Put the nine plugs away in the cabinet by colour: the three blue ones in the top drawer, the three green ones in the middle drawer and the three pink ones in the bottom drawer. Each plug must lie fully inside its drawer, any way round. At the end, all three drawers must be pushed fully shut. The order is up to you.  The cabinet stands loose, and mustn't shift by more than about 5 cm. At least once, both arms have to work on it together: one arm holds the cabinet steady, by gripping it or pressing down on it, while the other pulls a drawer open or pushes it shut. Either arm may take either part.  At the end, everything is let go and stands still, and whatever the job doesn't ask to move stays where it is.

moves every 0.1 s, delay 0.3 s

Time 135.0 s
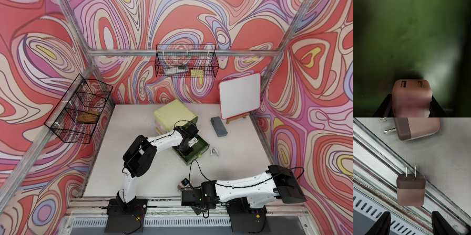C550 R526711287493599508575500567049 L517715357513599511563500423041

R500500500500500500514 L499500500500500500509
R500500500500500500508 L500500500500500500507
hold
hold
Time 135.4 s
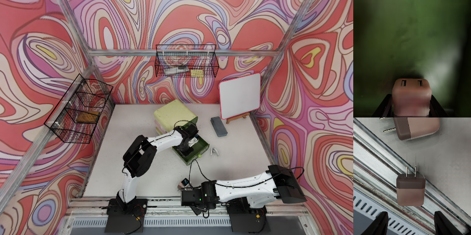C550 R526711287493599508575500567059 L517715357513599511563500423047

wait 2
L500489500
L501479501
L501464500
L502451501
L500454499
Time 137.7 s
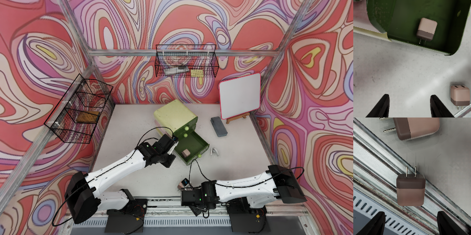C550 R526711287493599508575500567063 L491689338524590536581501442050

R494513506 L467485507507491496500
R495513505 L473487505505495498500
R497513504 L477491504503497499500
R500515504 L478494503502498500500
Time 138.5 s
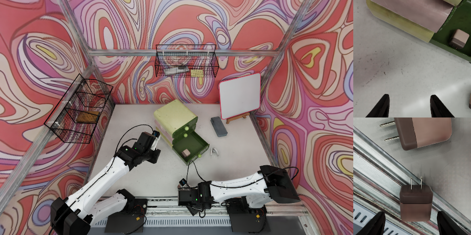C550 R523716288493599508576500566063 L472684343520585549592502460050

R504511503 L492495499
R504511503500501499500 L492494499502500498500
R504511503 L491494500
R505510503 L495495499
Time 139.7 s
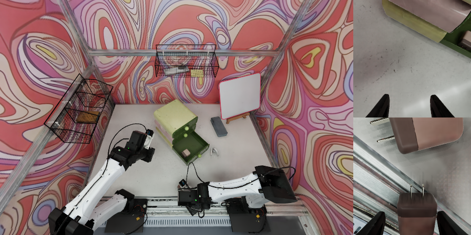C550 R522720288493599508576500565063 L466682344519584550593501463050

hold
hold
hold
hold
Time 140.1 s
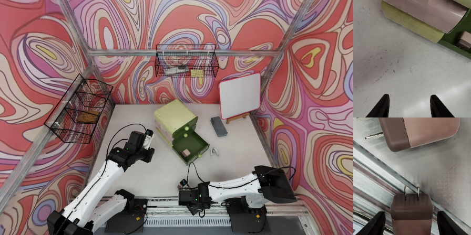C550 R523721289494599509576499564063 L466681344520584551592501462050

hold
R500500500500500500465 L500500500500500500511
R500500500500500500465 L500500501500500500511
R500500500500500500481 L500500500500500500507
R500500500500500500489
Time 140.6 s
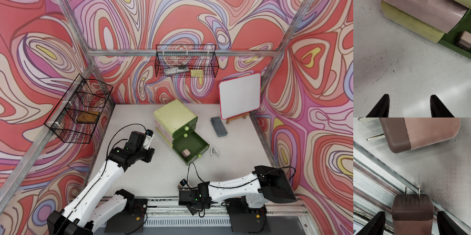C550 R523721289493599509576500564063 L466682344521584551592501462050

R500500500500500500489
R500500500500500500489
R506490501500497499490
R511481502500494498490
R514471512500488497490
R513463522500483497490
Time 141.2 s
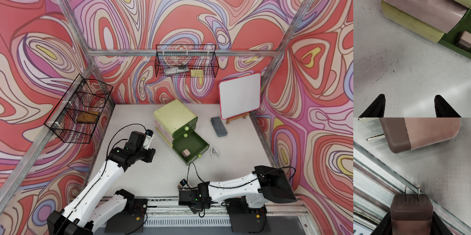C550 R523721289493599509576500565041 L466682344521584551592501462061

R508464524500482498490
R506467527501479498490
R506470529501477497490
R505472530500477497490
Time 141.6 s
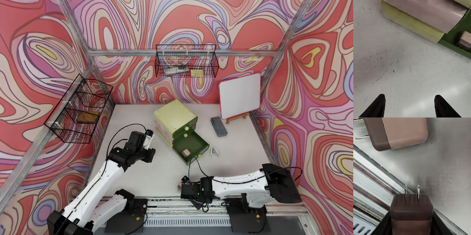C550 R527715294497600508571497570041 L466682344521584551592501462061

R503471533501476498490
R503472533501475498490
R503475531501476498490
R503476533502475497490
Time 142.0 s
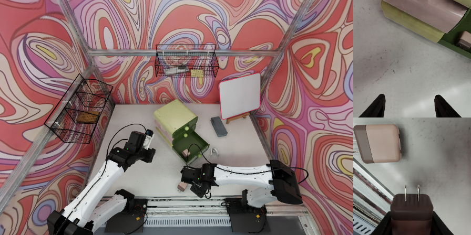C550 R529708304499600508559494581041 L466682344521584551592501462061

R503478535502474497490
R503479534502476497490
R503479536503476498490 L504502496
R503479537504475499490 L509504491
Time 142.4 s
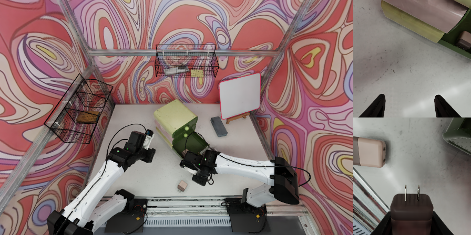C550 R531702315498600509543493590041 L466682344521584551592501462061

R503480536504476499490 L511504489
R502480538504475500490 L518505482
R501480539504475500490 L521506478502496500500
R501481537504476501490 L521507477501495500500
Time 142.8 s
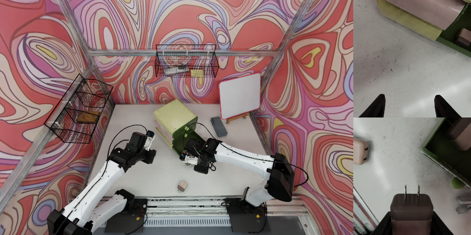C550 R532697327498599510525491596041 L468683342522584549591500460061

R500482536504476502490 L520508478499495501500
R499483535503476502490 L519509478496495503500
R498483536503476503490 L520512475493496505500
R497487537502476504490 L522513473493498505500
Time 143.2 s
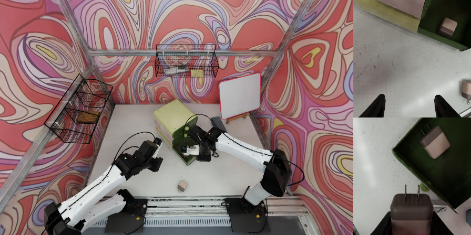C550 R534693341496599514506487599041 L477686333524585548589500455061

R497491536502476505490 L523509475495498504500
R495494536502477505490 L525505476497499502500
R493501534502477506490 L527505478500499500500
R491507533503476507490 L528507478501499499500
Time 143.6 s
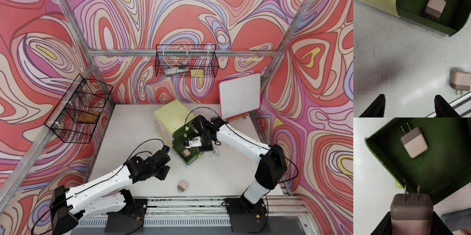C550 R537690353492599515488484598041 L485692323521590539587501451061

R490511532503477508490 L529508479503499498500
R488519529503478508490 L529511485505499496500
R485524526504479509490 L528513490507499495500
R484526522504481509490 L525514495508499494500
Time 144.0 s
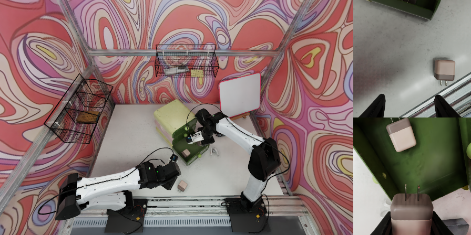C550 R538694363488599512471485594041 L493696313520592534584502446061

R485527516503486507490 L522516497507498495500
R487524511502490506490 L519514499506498495500
R488520508502494505490 L517512500505497496500
R490515507502496505490 L514509500505498496500
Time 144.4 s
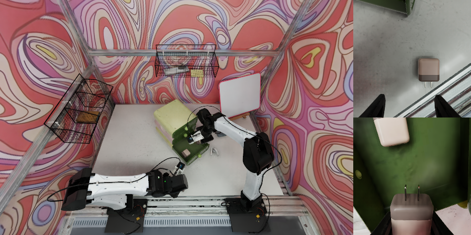C550 R538703371481598511456482588041 L501702308523590536582502442061

R491512506501497504490 L512507501504498497500
R491511506501498504490 L509506501504498498500
R491511505500498504490 L508506501504498498500
R491510504500498503490 L507506500504498499500
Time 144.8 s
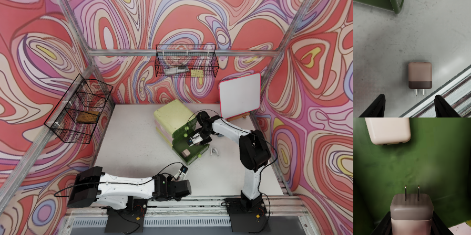C550 R537710372479597510452481586041 L505706306525589537582501442061

R492510503500498503490 L506506501504498499500
R492510503500499503490 L506505501504498499500
R492508502500499503490 L504504502504498499500
R492505502500499503490 L502502502503498500500
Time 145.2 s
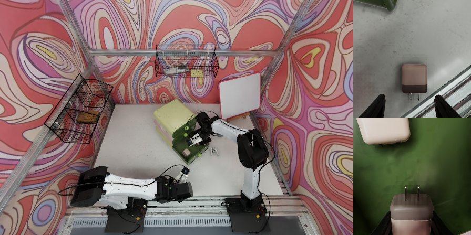C550 R536713374479597511452480585041 L507709305527588538582500442061

R493502501500499503490 L501501503503498500500
R493501501500499503490 L500500503503498500500
R493501501500499503490 L500500503503498500500
R493501501500499503490 L500500503503498500500
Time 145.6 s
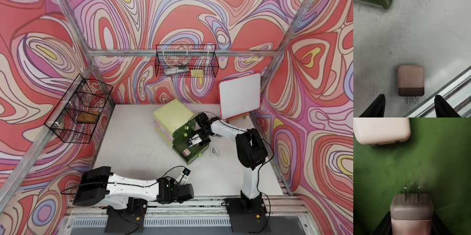C550 R536715374479597511452480585041 L509710305527588539582500442061

R493501500500499503490 L499500502
R495500500
R497500500
hold
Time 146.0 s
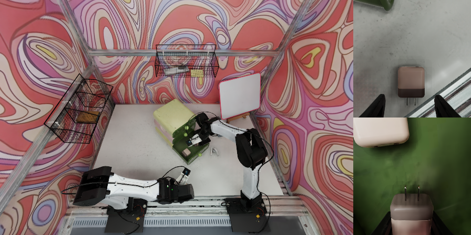C550 R535715375478597511452479585041 L509710305527587540582500443061

hold
hold
hold
L505505504
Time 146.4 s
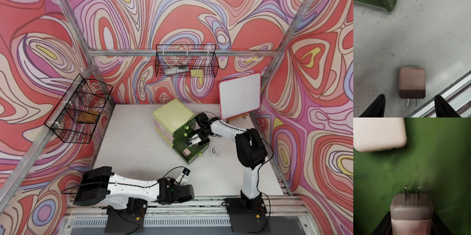C550 R534715375476596511452478585041 L509710306527587542583501444061

L509509508
L510509509499501501500
L508509508
L508507505
L507508502
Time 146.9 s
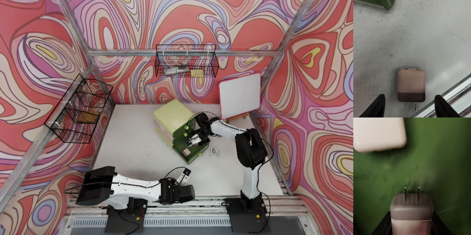C550 R534715375476596511452478585041 L510712306526587542583503444061

L505510501
L503510501
L504509501
L504509501
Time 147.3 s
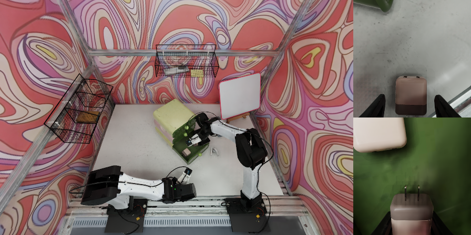C550 R534715375476596511452478585041 L511715308525587543583503444061

L504507501
L503504501
L503501501
L502501500
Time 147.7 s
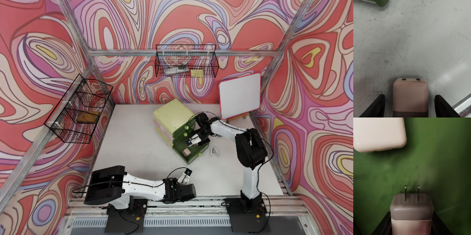C550 R534715375476596511452478585041 L511718308526587543583503444061

hold
hold
hold
hold
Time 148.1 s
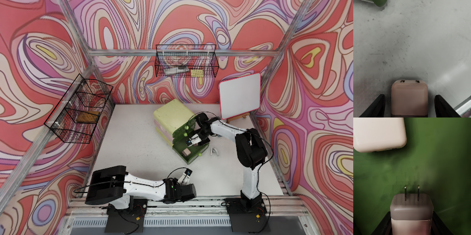C550 R534715375476596511452478585041 L512719309526587542583503444061

hold
hold
hold
hold
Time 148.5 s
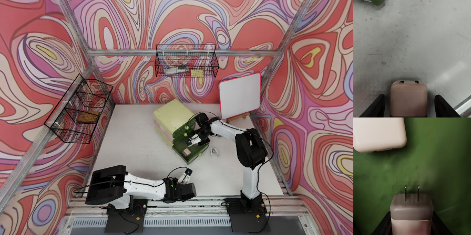C550 R534715375476596511452478585041 L512719308527587541582502443061

R500500500500500500514 L500500501500500500467
R500500500500500500510 L500500501500500500467
R500500500500500500507 L500500501500500500482
L500499500501500500488
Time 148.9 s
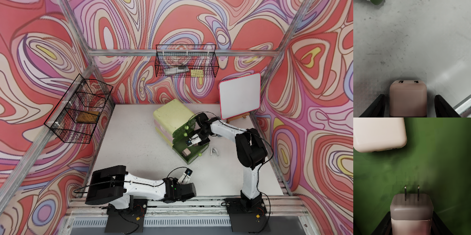C550 R534715375476596511452478585042 L512719308527587541582501443054

L500499500500500500488
L500499500500500500488
R501489498
R502479495
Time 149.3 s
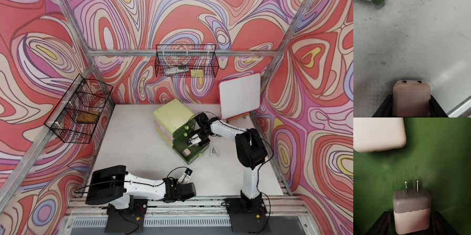C550 R534716375476596511452478585051 L512719308527587540582501443041

R504464493
R506452490501501500500
R506449491
R510454490502509500500
R516465488500518498500
R522474487498525497500
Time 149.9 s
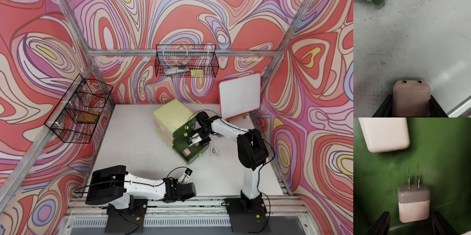C550 R535712373477597509451481585051 L512719308527588540582501443041

R526477487498528497500
R529480486498530497500
R531483485497531497500
R532485486497531498500
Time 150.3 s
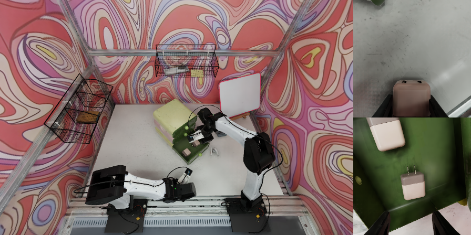C550 R537701372478597512461480590051 L512719308527588540582501443041

R532487487497531499500
R532488487498531500500
R531488487498531501500
R530488487498531502500
